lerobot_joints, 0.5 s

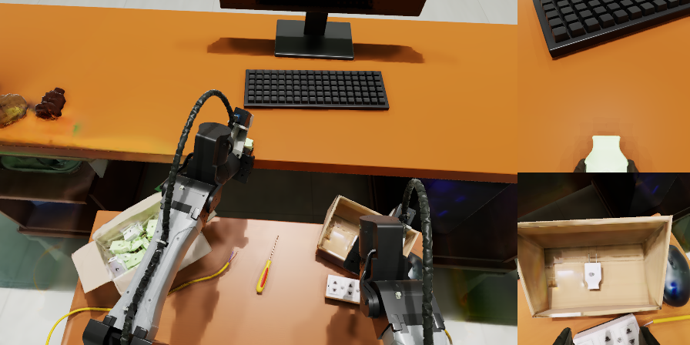R joints 4 99 82 -43 18 27, 432 -250 176, 50 -28 -82, -47 -88 1, 46. L joints -16 146 145 -35 7 4, 651 25 189, 74 -33 -58, -40 -92 1, 26. Camera 250 -20 850, 46 1 -89, 4 -100 1
{"right_j1.pos": 4.1, "right_j2.pos": 98.5, "right_j3.pos": 82.0, "right_j4.pos": -43.1, "right_j5.pos": 18.3, "right_j6.pos": 26.8, "right_grip.pos": 49, "left_j1.pos": -16.1, "left_j2.pos": 146.2, "left_j3.pos": 145.3, "left_j4.pos": -34.6, "left_j5.pos": 6.7, "left_j6.pos": 4.4, "left_grip.pos": 28}

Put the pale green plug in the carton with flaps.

{"right_j1.pos": 4.1, "right_j2.pos": 98.5, "right_j3.pos": 82.0, "right_j4.pos": -43.1, "right_j5.pos": 18.3, "right_j6.pos": 26.8, "right_grip.pos": 50, "left_j1.pos": -10.5, "left_j2.pos": 125.3, "left_j3.pos": 131.5, "left_j4.pos": -55.0, "left_j5.pos": 3.6, "left_j6.pos": 0.8, "left_grip.pos": 0}
